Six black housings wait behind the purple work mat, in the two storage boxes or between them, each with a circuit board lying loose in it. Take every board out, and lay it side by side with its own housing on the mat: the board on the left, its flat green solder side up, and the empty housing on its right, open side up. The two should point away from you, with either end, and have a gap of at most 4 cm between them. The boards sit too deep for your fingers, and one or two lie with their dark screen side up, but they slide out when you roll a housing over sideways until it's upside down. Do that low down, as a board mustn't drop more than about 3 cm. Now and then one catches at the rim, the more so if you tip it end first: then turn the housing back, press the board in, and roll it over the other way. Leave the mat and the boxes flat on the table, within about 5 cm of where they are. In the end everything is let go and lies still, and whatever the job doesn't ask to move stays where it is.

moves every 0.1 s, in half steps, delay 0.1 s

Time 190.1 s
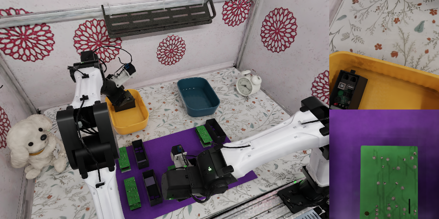C544 R515655319477589539593508537035 L464625400540574555557527423068

R532528523511508480490 L426544570532530574500
R532524523508508482490 L447582550517520550500
R535526522508508482490 L465616528503512528500
R529518520508508484514 L482616509494506513500
R523508518506508487514 L489598501489504503500
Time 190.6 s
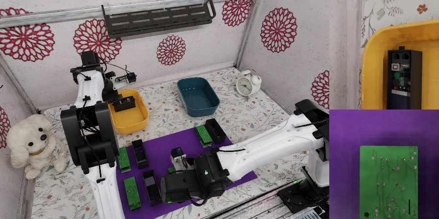C544 R515657319479589540593505537035 L454632410520574564529558424068

R518510516506508487513 L494564500492502499500
R515508513506508487500 L498544499492500497500
R516508514506508487500 L501542496491500497500
R525512515507508485500 L501544492489500496500
R528512516507508485500 L501544490489500494500
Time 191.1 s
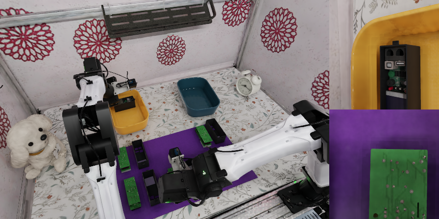C544 R513657318477589540593507537048 L453637411519575564527559424068

R528512516507508485500 L501544490489500494500
R528512516507508485500 L503542491489500494500
R528512516507508485500 L503536492491500495500
R529510514507506485500 L503524492493500496500
R526506511504504487500 L504508493
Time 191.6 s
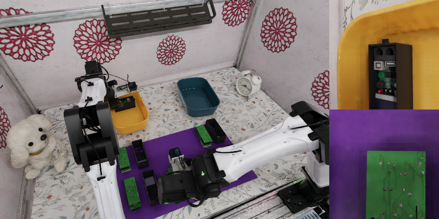C544 R513658319479589541593506535048 L453642410519577561527556422068

R520502509504502489500 L504500495
R515500505503502492500 L501498496
R509500503 L503496497
R506502502 L503494499
R506502502 L501494498
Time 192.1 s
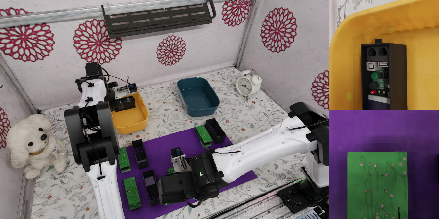C544 R515658320484589543594501534048 L454643410520577560527555421068

R506502502 L500494500
R506502502 L499494502
R506502502 L499494502
R504502501 L499494502
R504502501 L497494501
R504502501 L497494501
R504502501 L497494501
R504502501 L497494501
L497494501
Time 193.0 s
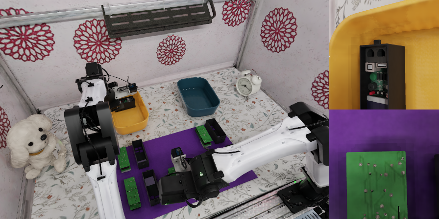C544 R516658320484589543594500534048 L454643409521577560528554421068

L499494502
L499494502
L500512506496496499496
L503528511491494497500
L507548530490494499500
L514574541486492497500
L515588543487494500500
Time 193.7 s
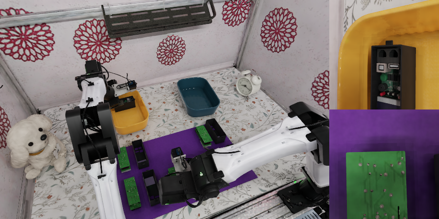C544 R516658320484589543594500534048 L453643413520577561530554422064

L520584542489498501500
L515568537495498503500
L506552534501498504500
L499546521
L498538518
